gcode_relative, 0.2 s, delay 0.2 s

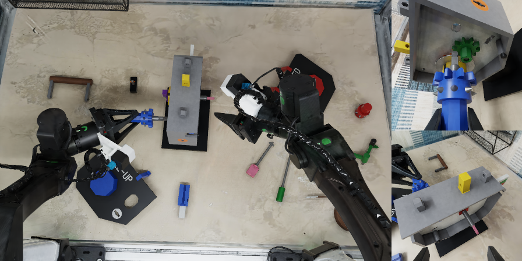R 329 -77 254, 44 73 -52, 86 -50 3, 57. L 327 141 155, 48 -86 -19, -37 -1 -93, 22. Camera 33 -11 1002, 30 0 -95, 3 -100 1

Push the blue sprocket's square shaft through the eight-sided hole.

T1 G91 G1 X0.0 Y0.0 Z0.0 A0.0 B0.0 C0.0 S58.1
T2 G91 G1 X-1.3 Y-5.0 Z1.0 A0.0 B-0.9 C-0.5 S0.0
